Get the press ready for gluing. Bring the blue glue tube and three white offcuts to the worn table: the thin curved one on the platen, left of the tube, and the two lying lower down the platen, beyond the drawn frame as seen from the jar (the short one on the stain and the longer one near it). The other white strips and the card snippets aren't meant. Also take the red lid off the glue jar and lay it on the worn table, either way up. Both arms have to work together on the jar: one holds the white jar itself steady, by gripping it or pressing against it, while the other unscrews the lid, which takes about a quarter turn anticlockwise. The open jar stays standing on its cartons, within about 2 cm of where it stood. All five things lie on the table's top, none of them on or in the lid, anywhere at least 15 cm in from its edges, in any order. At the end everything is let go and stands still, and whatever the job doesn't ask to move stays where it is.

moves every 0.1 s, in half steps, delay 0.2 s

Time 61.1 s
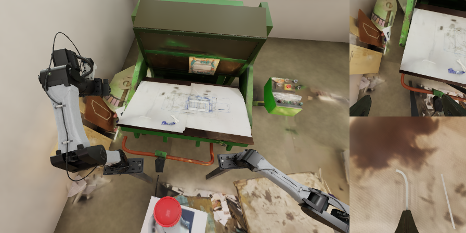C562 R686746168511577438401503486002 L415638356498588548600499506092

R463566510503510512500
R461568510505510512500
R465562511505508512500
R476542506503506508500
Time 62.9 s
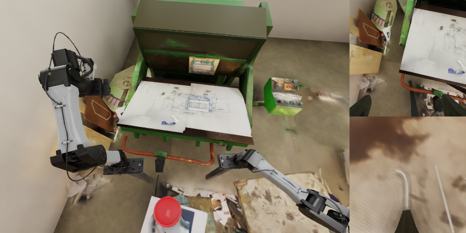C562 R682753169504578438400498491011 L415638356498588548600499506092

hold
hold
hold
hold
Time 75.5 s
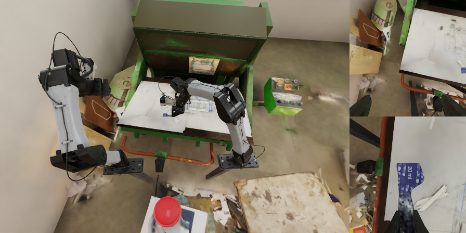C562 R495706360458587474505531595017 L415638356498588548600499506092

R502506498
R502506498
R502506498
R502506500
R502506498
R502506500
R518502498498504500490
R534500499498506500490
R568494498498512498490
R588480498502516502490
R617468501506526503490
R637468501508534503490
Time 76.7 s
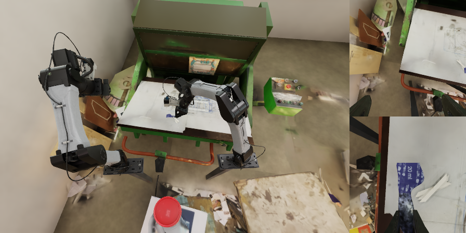C562 R503708359459587474511533594017 L415638356498588548600499506092

R657476499510546501490
R664484496512556499490
R664492494512568495490
R660498497511576493490
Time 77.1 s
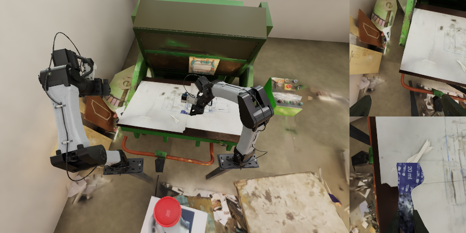C562 R526703360452587488530529591017 L415638356498588548600499506092

R652508496509582491490
R648514494507584489490
R642522493507586489490
R638524493507588489490
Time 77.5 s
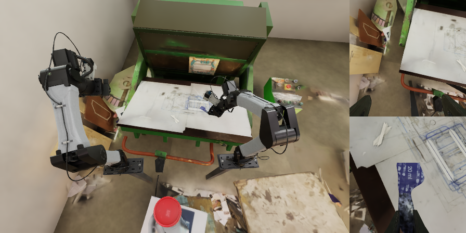C562 R553701361454587516564520574017 L415638356498588548600499506092

R636528489503588488490
R633530487501588488490
R635530485501590488490
R639528479501592490490
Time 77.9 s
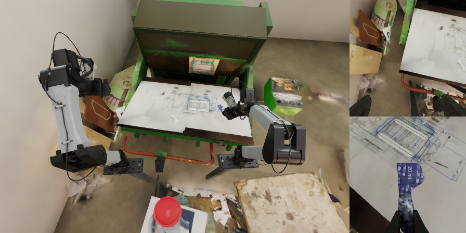C562 R575703361472587540591512539017 L415638356498588548600499506092

R642526470501592490490
R643524464499592490490
R646520446499592490490 L513508507500506500500
R648516434497592490490 L525514514502512498500
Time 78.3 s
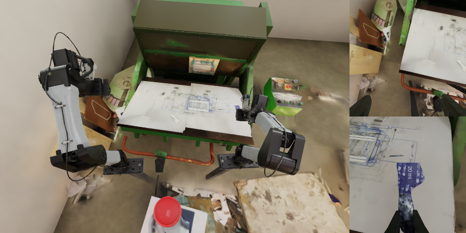C562 R598705360498586550600506493017 L415638356498588548600499506092

R646514410497590492490 L552532523502522496500
R643510396497588494490 L575544527499532492500
R629512375496584496490 L607558522499544490500
R616510366496580498490 L624566520501552488500
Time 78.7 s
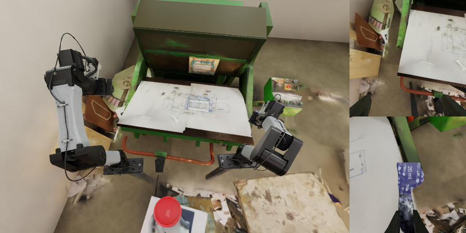C562 R622706350525586545585503447017 L419641359501587549600499499092

R595514356496580498490 L643576505501560486500
R576516352496582500490 L650578490499564486500
R559518356496584502490 L652578468498568484500
R551518361498586502490 L650576454498570484500
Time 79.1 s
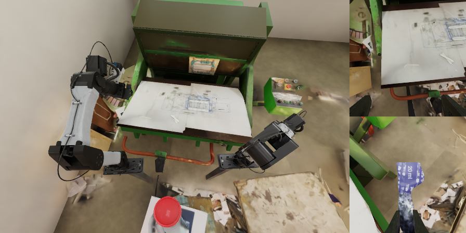C562 R643707328543586528552502415017 L439653364519587546595494471092

R543522365498586504490 L644576432496570484500
R538524366499588506490 L639574419496572484500
R536520368499590506490 L625574400496574482500
R544510369498592502490 L618572388496576480500
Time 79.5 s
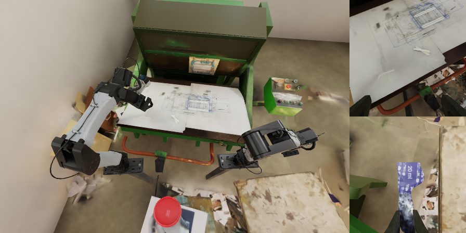C562 R651709306549587507510502400017 L464667357540585533578488438092

R552508369498592500490 L604570372494578480500
R550512367498594500490 L593566363494580478500
R547520361498594500490 L574560350492582477500
R545524359498594500490 L562554343492584475500
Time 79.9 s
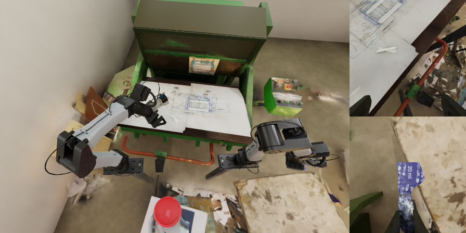C562 R657712286542590485464501407017 L483681340556582511546480413092

R546534351498594500490 L545544339491586469500
R546544347498594502490 L531536336491586467500
R541560343498590504490 L513526338488584461500
R537570344498586504490 L501518341488582457500
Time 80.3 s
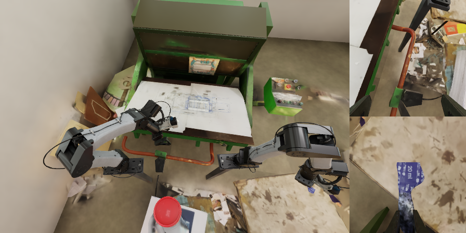C562 R666717263528591470425501434017 L492692316562576481504473404092

R534584352496574502490 L489510346485580451500
R533594358496566502490 L482504349483580449500
R523602385494548503490 L474500354483578445500
R515604408494536503490 L468500356481576444500
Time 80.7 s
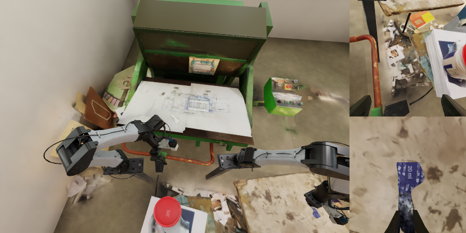C562 R674730238511592464405500470017 L492698292559564451460470413092

R506594441494522503490 L461500365479572446500
R504582459494514503490 L458502373479570448500
R498562474494510503490 L462504395482560454500
R496550482492508503490 L465506411484552461500
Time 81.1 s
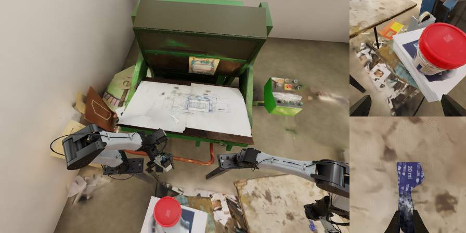C562 R677746225505593463401499486017 L488701270548546425423481439092

R495532486492508503490 L474504434487538471500
R493522489494506505490 L479506450490530481500
R493514489494506503490 L483502469491518491500
R493512489494506503490 L486498481491510495500
